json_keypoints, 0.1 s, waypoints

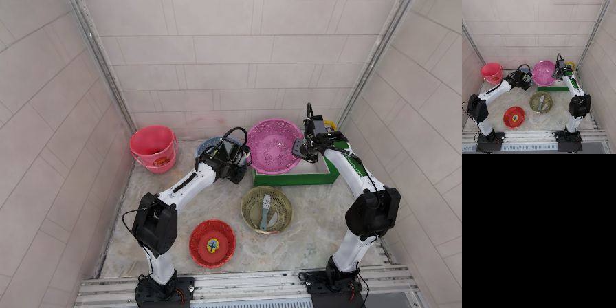R 450 -236 219, 51 9 -86, 30 92 27, 12. L 383 20 179, 41 -44 -80, 69 73 -4, 26. Camera -126 82 909, 65 -3 -76, -4 -100 1
{"right": {"points": [389.4, -246.5, 322.4, 445.4, -250.8, 215.1, 454.8, -221.8, 223.6]}, "left": {"points": [334.0, 72.1, 275.2, 399.1, 36.1, 178.3, 367.8, 3.0, 180.3]}}

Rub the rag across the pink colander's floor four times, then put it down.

{"right": {"points": [389.6, -247.1, 321.6, 447.1, -246.2, 215.8, 453.1, -227.8, 221.1]}, "left": {"points": [329.1, 101.9, 196.1, 371.7, 78.8, 85.9, 357.5, 64.8, 85.2]}}
